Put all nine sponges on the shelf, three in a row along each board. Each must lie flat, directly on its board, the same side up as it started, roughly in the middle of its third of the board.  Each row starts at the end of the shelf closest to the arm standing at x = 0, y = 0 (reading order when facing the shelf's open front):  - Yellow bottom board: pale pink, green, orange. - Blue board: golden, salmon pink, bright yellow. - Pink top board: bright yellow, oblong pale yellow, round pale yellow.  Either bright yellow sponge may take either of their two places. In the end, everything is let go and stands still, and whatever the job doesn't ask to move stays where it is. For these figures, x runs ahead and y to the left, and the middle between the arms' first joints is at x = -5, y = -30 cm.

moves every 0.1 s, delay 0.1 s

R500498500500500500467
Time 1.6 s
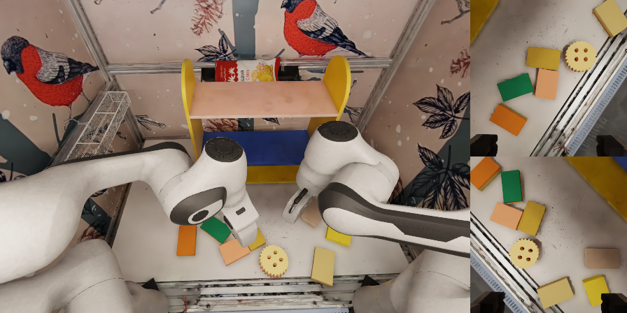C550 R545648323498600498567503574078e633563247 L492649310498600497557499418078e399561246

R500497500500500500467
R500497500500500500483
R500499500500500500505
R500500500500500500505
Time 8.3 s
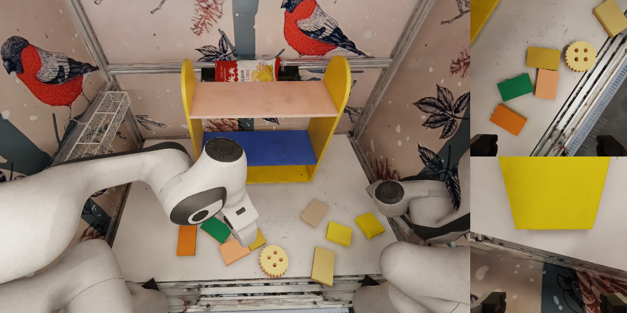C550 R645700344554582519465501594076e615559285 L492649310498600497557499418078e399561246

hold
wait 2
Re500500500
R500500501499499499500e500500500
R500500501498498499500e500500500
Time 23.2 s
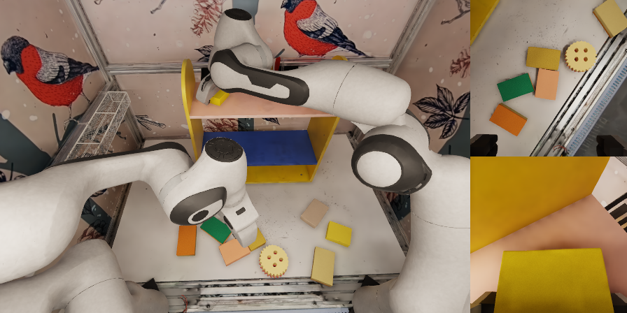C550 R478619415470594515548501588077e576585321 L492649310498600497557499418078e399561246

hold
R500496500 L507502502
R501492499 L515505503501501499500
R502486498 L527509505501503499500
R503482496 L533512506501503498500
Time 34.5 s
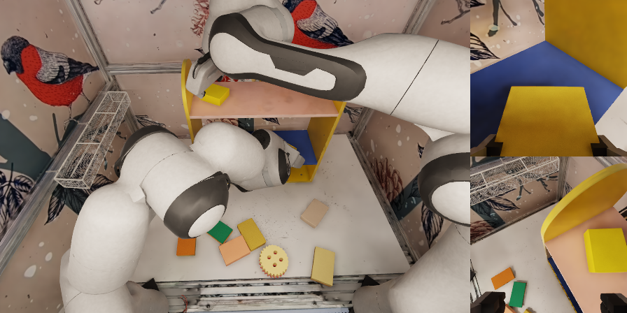C550 R480589382470594515548501588077e585566298 L547675397542577549576500435058e472580300

L518510522
L514508519
L515507517
L508505510
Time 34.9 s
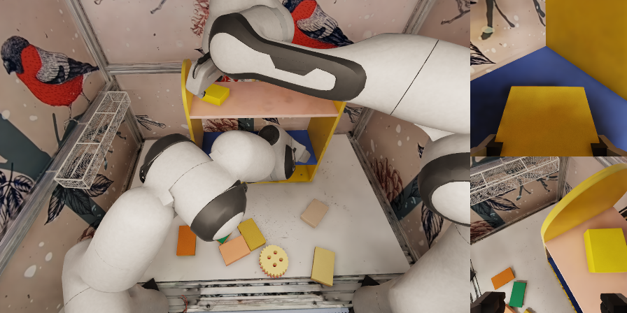C550 R480589382470594515548501588077e585566298 L554679406541576549577500436058e479588302

L506505507500499500500
L506505507
L508507508
L506507507
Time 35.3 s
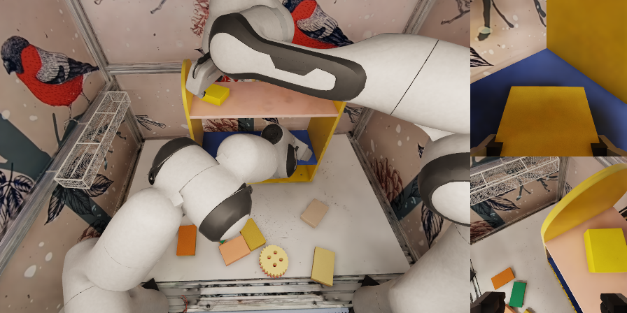C550 R480589382470594515548501588077e585566298 L556681409541576550578499437058e482592303

L504504505
L503503505500500501521
L504505505500500501521
L505507505500500500512
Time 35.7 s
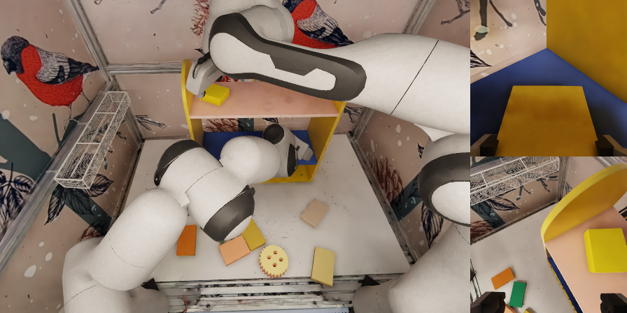C550 R480589382470594515548501588077e585566298 L558682411541576550578500437073e483595304

L504506503
L501502502
hold
hold
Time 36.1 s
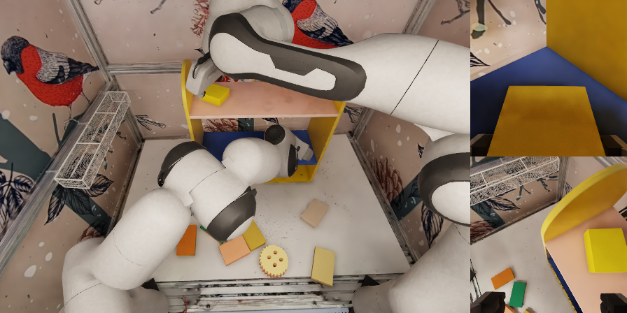C550 R480589382470594515548501588077e585566298 L559684412541576550578500437076e484596305

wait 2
L498498498
L496496496
L491488489
L487483484
L481478476
L477477473
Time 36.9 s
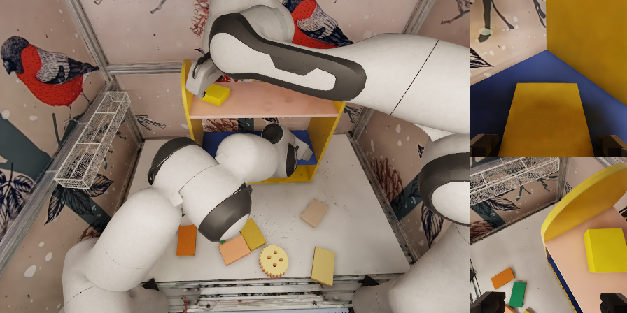C550 R480589382470594515548501588077e585566298 L555678407541576550577500437076e480589302

L474476469
L474476468
L473476468
L473476468
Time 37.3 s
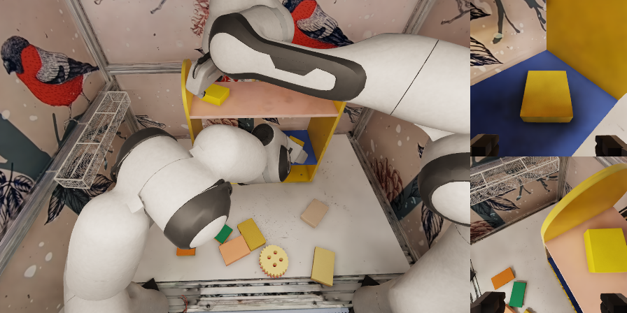C550 R480589382470594515548501588077e585566298 L545668395541576550577500437076e471576294

L483486481
L495496494
L501504504
L501502502
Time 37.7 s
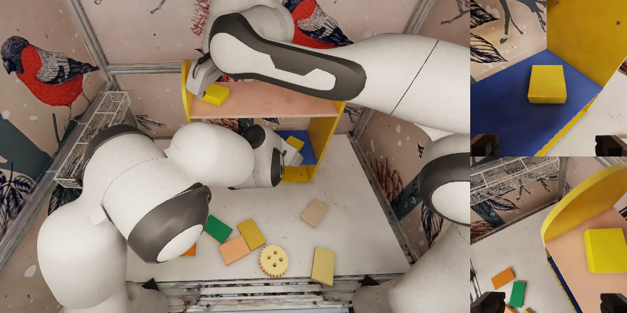C550 R480589382470594515548501588077e585566298 L540663388541576550577500437076e465569288

hold
hold
hold
L504505495499500501500e505502498
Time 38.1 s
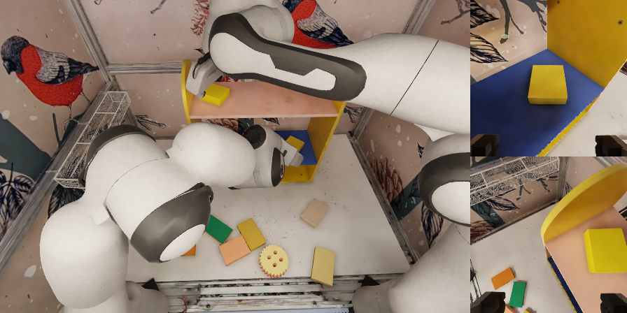C550 R480589382470594515548501588077e585566298 L540663389541576550578500437076e466570288

L516518483e514507495
L531535465498500502500e526515491
L541549450498500502500e536523487
L544555440498500502500e539527481
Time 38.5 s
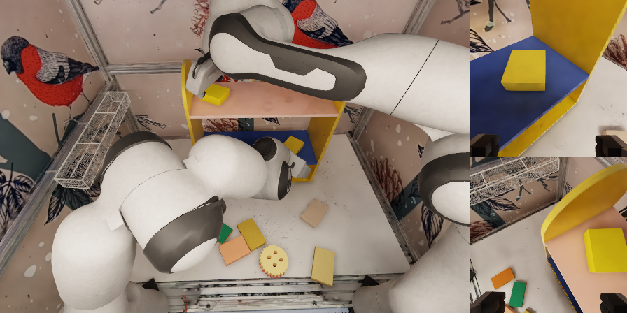C550 R480589382470594515548501588077e585566298 L549673378540579547577499436076e473573286

L539555435499501502500e537528477
L534554434e534529474
L525547441500501500500e527527475
L517537454500501500500e519521481
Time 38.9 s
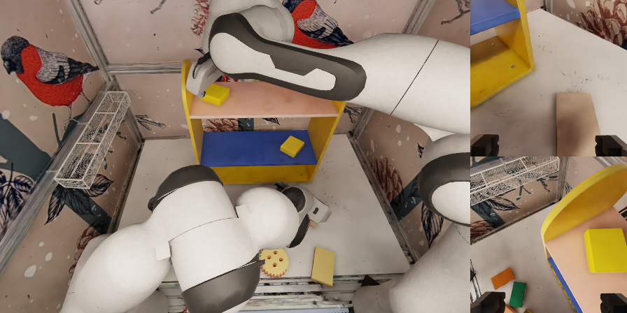C550 R480589382470594515548501588077e585566298 L565697349539581545576500435076e487584276

L509521475e509511489
L503506493e502503496
L500499502
L499499502
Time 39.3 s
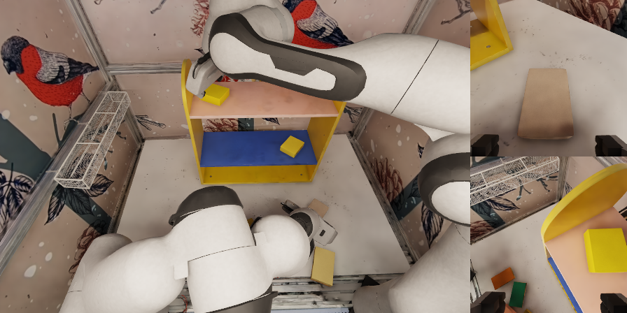C550 R480589382470594515548501588077e585566298 L568704340539581544575500434076e492590271

hold
hold
hold
hold
L502505502499501500500
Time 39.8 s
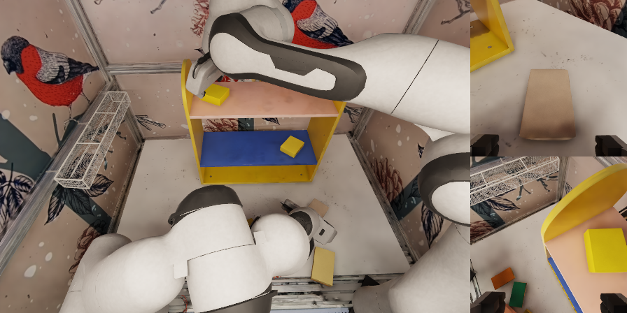C550 R480589382470594515548501588077e585566298 L568704340539581544575500434076e492590272

L504510505
L507517509
L510522510
L510523507
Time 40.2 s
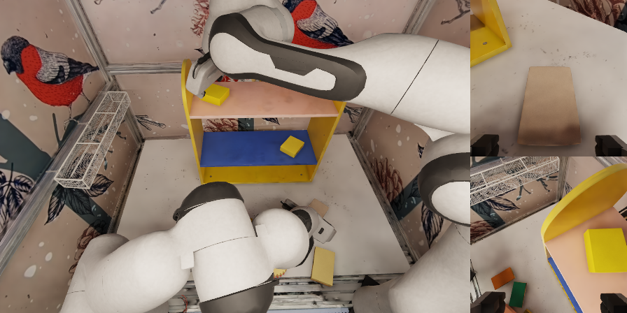C550 R480589382470594515548501588077e585566298 L570709342539581543575500434076e494593275

L508521508
L506517507
L506515506
L504509503501500499495
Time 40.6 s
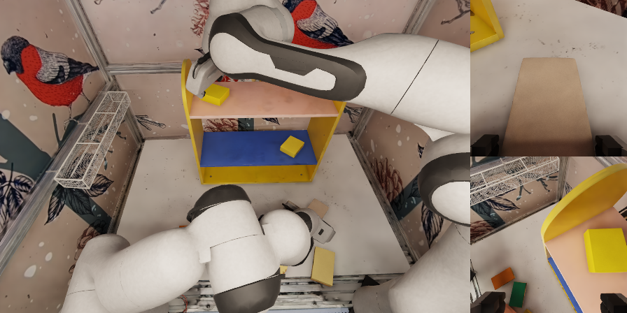C550 R480589382470594515548501588077e585566298 L572717345539581543575500434076e497600278

L502504502501500499495
L501502501500500500495
L501502501500500500495
L501502501500500500495
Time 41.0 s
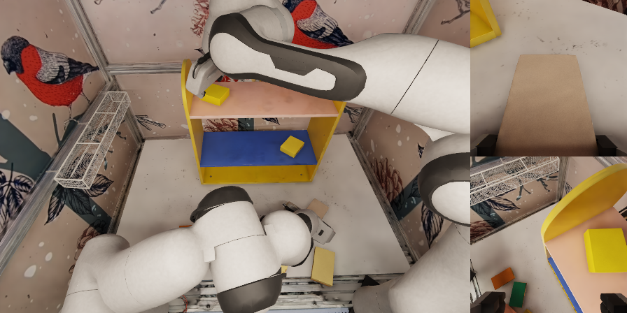C550 R480589382470594515548501588077e585566298 L573719345539581544575500433065e498603279

L501502501500500500495
L501497501500500500495
L501491501500500500495
L500481501500500500495
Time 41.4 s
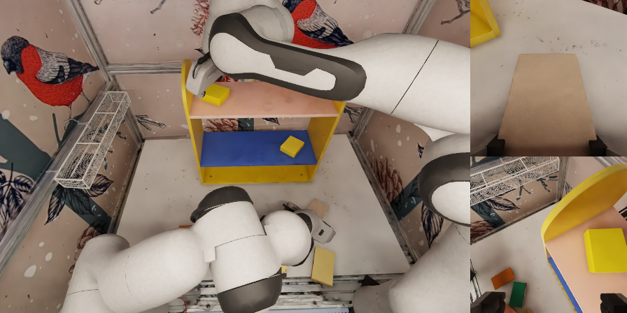C550 R480589382470594515548501588077e585566298 L573718345539581544575500433057e498602279

L499475500500500500495
L498467499500500500495
L498463499500500501508
L498477499
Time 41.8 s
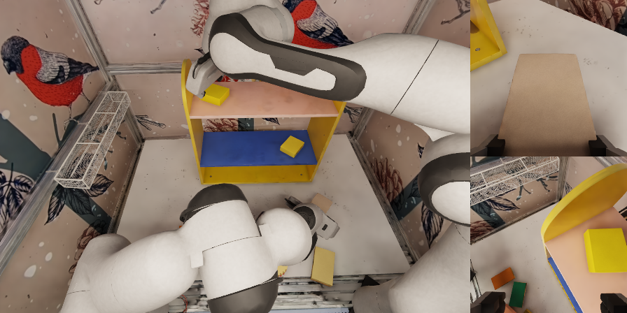C550 R480589382470594515548501588077e585566298 L574707345540581544574499433057e495596276

L499494499
L498506502
L500503502
L502499501
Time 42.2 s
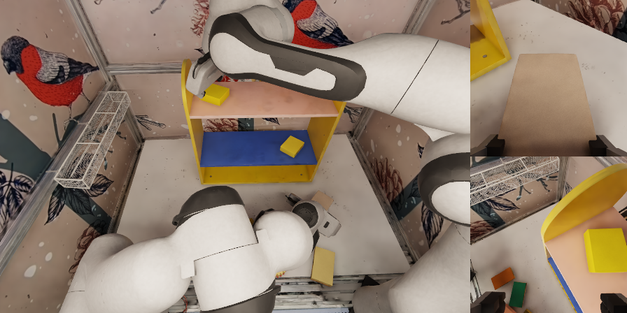C550 R480589382470594515548501588077e585566298 L573703345539581544575500433057e494592272

hold
hold
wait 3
Le500500502
Le499499502
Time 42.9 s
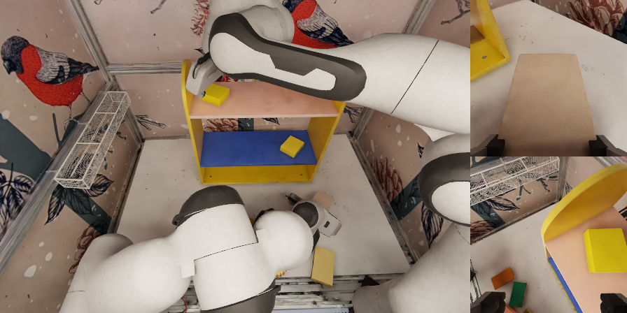C550 R480589382470594515548501588077e585566298 L573703345539581544575500433057e494592272

L499501501499499500500e499499502
L497500501498498500500e499498502
L498500500498498500500e498498501
L498501500497498500500e498497502
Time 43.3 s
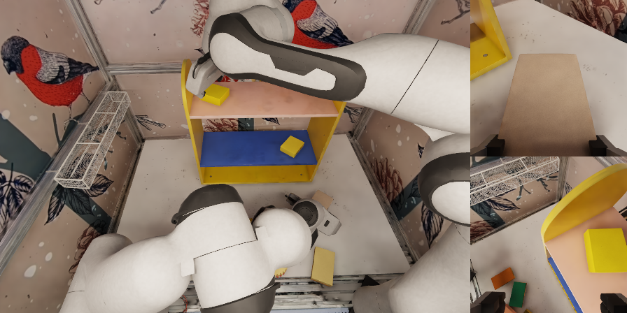C550 R480589382470594515548501588077e585566298 L573703346539582543576499435057e493592273

L497503501497497501500e498498503
L496503502496496501500e498497503
L494502502496495501500e497496503
L492503502496495502500e497496503
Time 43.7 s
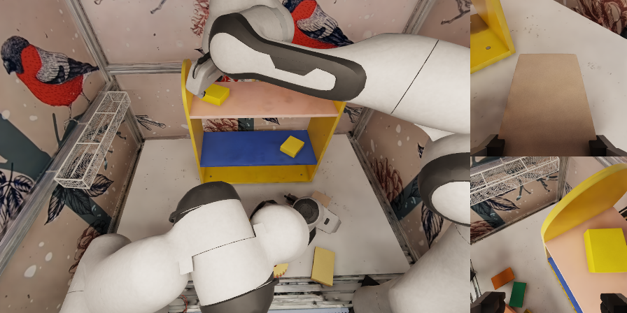C550 R480589382470594515548501588077e585566298 L572705346536584541579496439057e493591274

L491504501497494502500e497496502
L489505503497493503500e497496503
L486505503497493503500e496495503
L484505503497492504500e496495503
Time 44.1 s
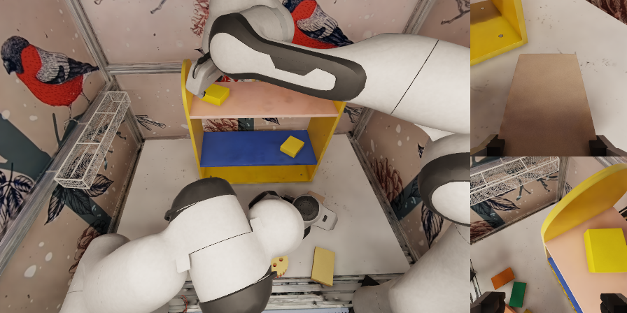C550 R480589382470594515548501588077e585566298 L568706347530587539584496446057e492590275

L482506504497491504500e496495503
L479507504498490505500e496495504
L477506505499490505500e495495504
L474505506500489505500e495494504
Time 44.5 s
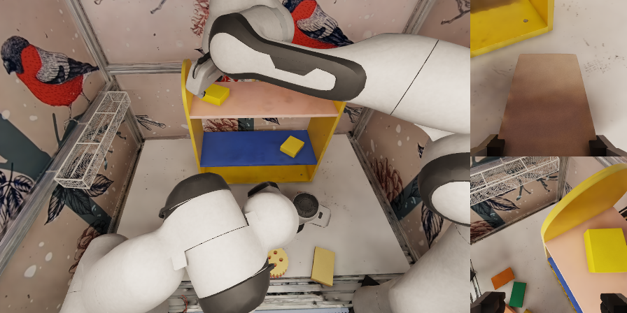C550 R480589382470594515548501588077e585566298 L560709349519590539591499458057e490588276

L472505508501489504500e495494504
L470505508502488505500e495495504
L468505509503488505500e495495504
L468503510505488505500e495494504
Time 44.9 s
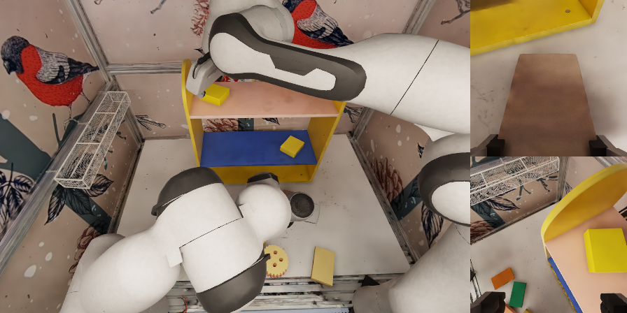C550 R480589382470594515548501588077e585566298 L549711352506590542596505474057e488586278

L466502511506488504500e495495504
L464501512507488504500e495495504
L464500513507488503500e494494503
L464499514508489502500e495495503
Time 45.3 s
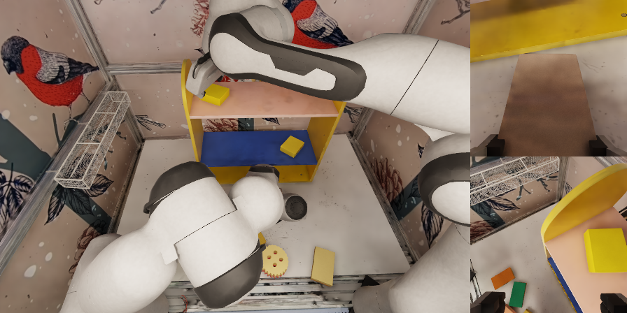C550 R480589382470594515548501588077e585566298 L535712357493587549599513492057e486584279

L464498514509490502500e495495503
L465496514510490501500e494494503
L466494514510490501500e494494503
L467494515510492500500e495495503
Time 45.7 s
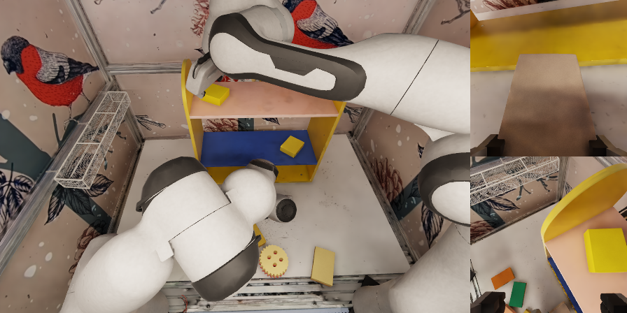C550 R480589382470594515548501588077e585566298 L520711363482580557598515509057e484582281

L468494514510493499500e495496503
L470493514511493498500e495496503
L472492513510494499500e495496502
L475492513510495498500e495496502
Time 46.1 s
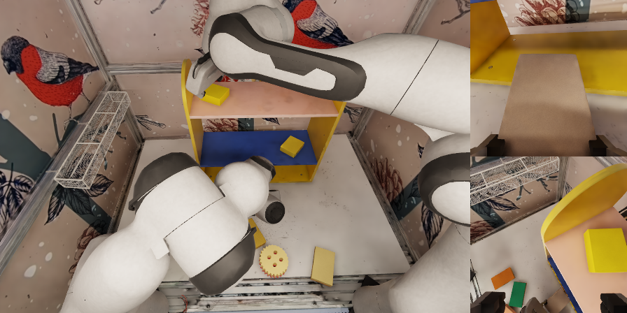C550 R480589382470594515548501588077e585566298 L508709369476572565597513522057e483580282

L477493512509496497500e496496502
L479493511509497497500e496497502
L480493510508498497500e496497502
L483493509507498498500e496497501
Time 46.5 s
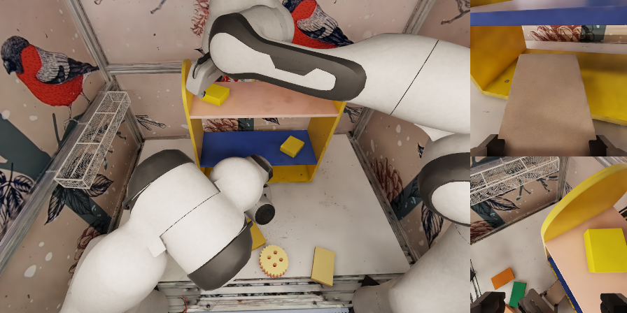C550 R480589382470594515548501588077e585566298 L499706374473564572595507529057e481579283

L485494508506498497500e497497501
L488495507505499498500e497498501
L490496505504500498500e497498501
L493496503503500498500e498498501
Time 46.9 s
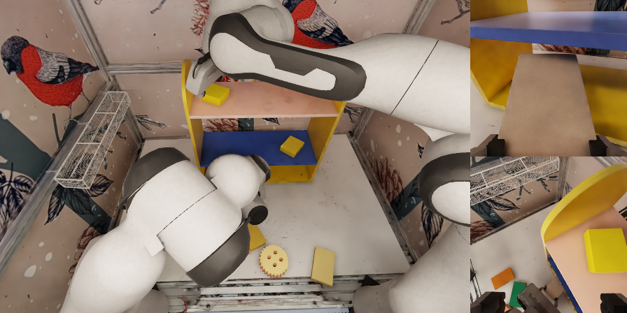C550 R480589382470594515548501588077e585566298 L494704377473559576595502532057e480578283

L495497502e498498500
L497499501e499499500
L498500501
hold
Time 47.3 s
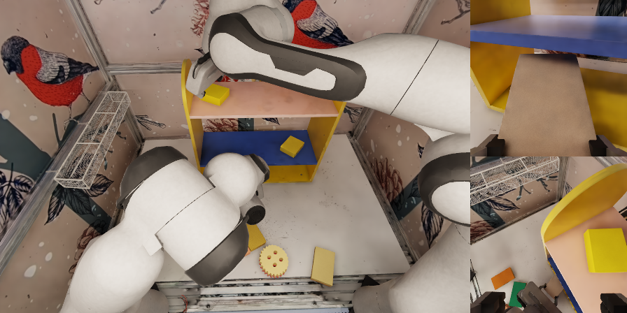C550 R480589382470594515548501588077e585566298 L492703378473558577595501532057e480578283

hold
hold
hold
hold
hold
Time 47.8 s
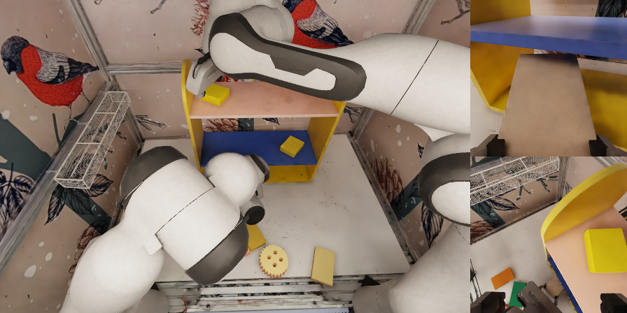C550 R480589382470594515548501588077e585566298 L492703378474558577595500532057e480578283

hold
L498502505
L496504509
L493510521
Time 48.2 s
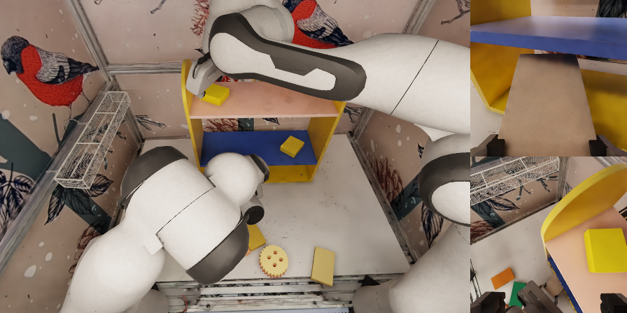C550 R480589382470594515548501588077e585566298 L491703379474558577595500532057e480579284

L492514529
L495511522
L496511520
L496510521
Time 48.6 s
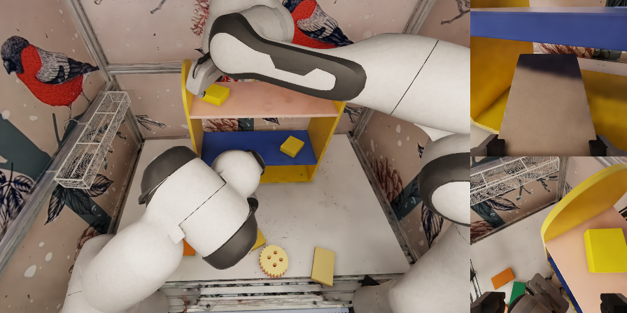C550 R480589382470594515548501588077e585566298 L488708388474558577595500532057e484585290

L494511520
L496510517
L499506514
L497507516
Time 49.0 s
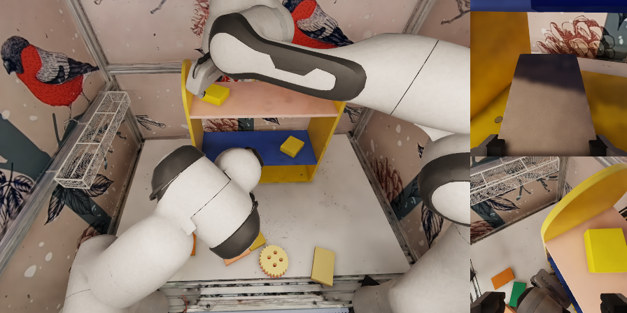C550 R480589382470594515548501588077e585566298 L486711395474558577595500532057e486590295

L497506510
L500503507
L501502506
L498503508
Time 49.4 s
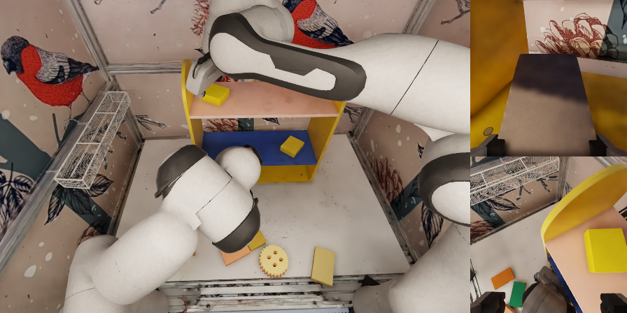C550 R480589382470594515548501588077e585566298 L484713400474558577595500532057e486593298

L498504508
L500503505
L501504505500500500522
L500505505501500500522
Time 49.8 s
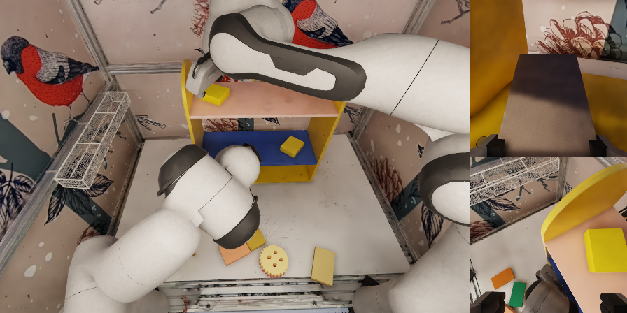C550 R480589382470594515548501588077e585566298 L483714402474558577595500532061e486595300

L499505505500500499513
L500503503
hold
hold
